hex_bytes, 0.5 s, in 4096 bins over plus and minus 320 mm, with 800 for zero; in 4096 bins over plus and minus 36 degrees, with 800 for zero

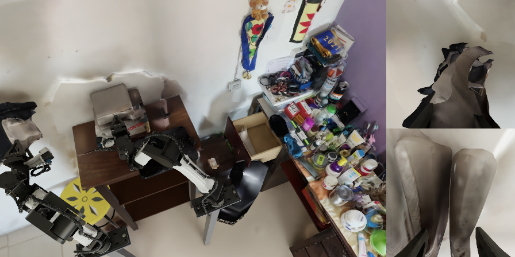R -352 1014 691, -32 -8 94, -2 -100 -10, 59. L -657 874 484, -26 -12 96, -1 99 12, 42. Camera 1678, 0 84 54, 100 0 0

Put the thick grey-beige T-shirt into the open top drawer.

8028088028007F87F25C6800800800800800800FFF
